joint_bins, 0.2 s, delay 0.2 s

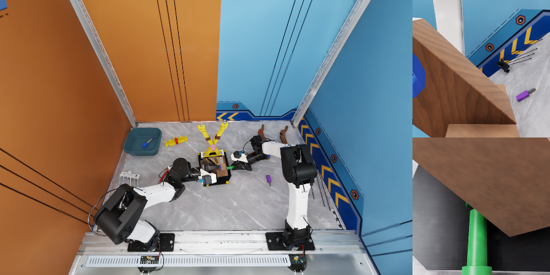R joints 11 123 79 -40 -55 -84, 361 -94 30, -11 81 -57, 99 13 -1, 20. L joints -34 83 30 54 48 43, 237 -10 215, 13 -99 0, -71 -9 -70, 33. Camera -129 51 876, 64 1 -76, 0 -100 -1

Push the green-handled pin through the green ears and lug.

130 127 126 132 128 131 0 128 129 129 128 128 128 0
